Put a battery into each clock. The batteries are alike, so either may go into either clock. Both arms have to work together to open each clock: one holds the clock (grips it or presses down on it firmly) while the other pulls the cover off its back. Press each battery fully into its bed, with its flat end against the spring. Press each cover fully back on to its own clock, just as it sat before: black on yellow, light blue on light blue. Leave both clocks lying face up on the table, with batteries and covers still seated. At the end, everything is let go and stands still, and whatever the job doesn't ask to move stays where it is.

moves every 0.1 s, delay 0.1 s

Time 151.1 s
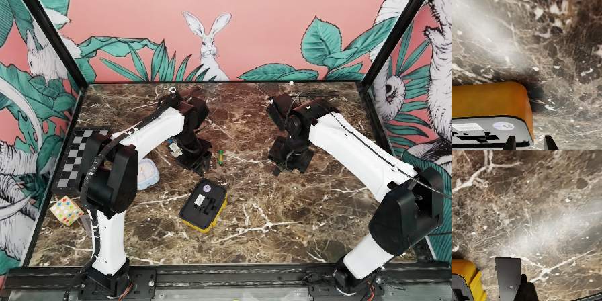C558 R542675342496600504586506449001 L486693350525595480564499577024

R501504493498498499500 L525486561544553515500
R501504494 L526495560542552516500
R501504494 L527501559539550517500
R500503496 L521504541528538512500
R500501497 L519504526518527507500
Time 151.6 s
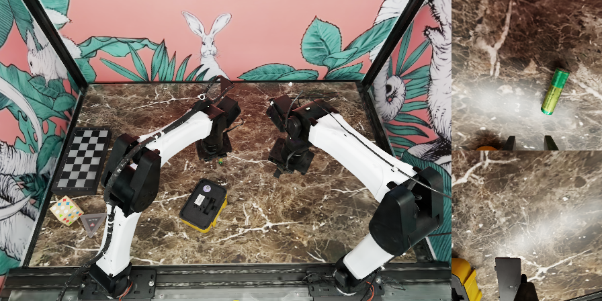C558 R543676341496600502587504451001 L494698364499599512598499521024

R499500498 L514495519512516501500
L511489515508509497500
L510485514507505495500
L510484513506502494500
L510484512506501494500
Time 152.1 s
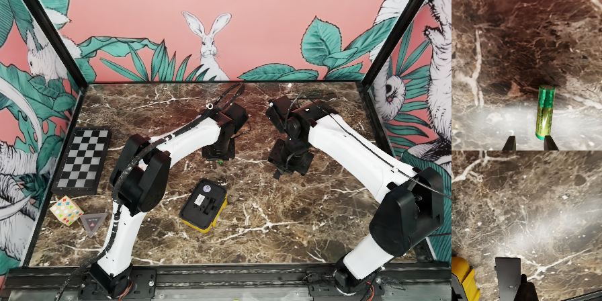C558 R543676340497600502587504451001 L495702366494598519600506503024

L510484512506501494500
L509485511505501494500
L508485509505500495500
L506486507504500495500
L505487505503500496500
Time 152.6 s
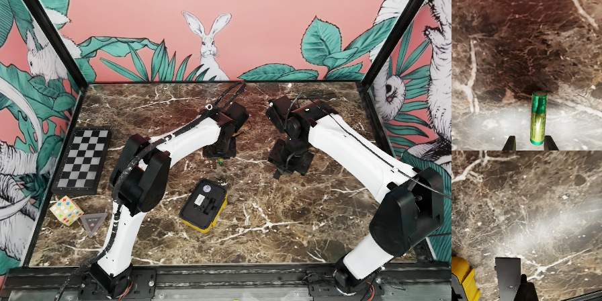C558 R543676340497600502587504451001 L497702368496597522600504502024

L504487503502500497500
L503488501502500497500
L502491500
L500496499
L499503498
